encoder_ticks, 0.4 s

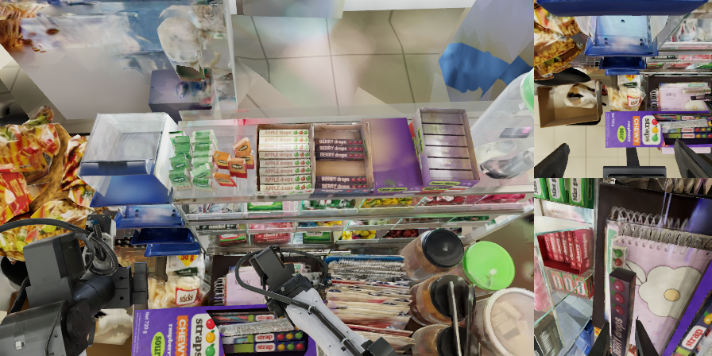R joints 33 100 53 -28 8 116, 298 -43 156, 29 3 -96, -95 -11 -29, 21. L joints 12 78 98 -85 5 11, 274 255 449, 44 1 -90, 0 -100 -1, 92. Camera 140 -11 1132, 41 -1 -91, -3 -100 -1
2421,3188,2649,1728,2138,3362,21,2182,2931,3163,1082,2108,2177,92

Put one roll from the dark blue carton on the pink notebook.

2422,3249,2618,1788,2121,3367,18,2182,2931,3163,1082,2108,2177,92
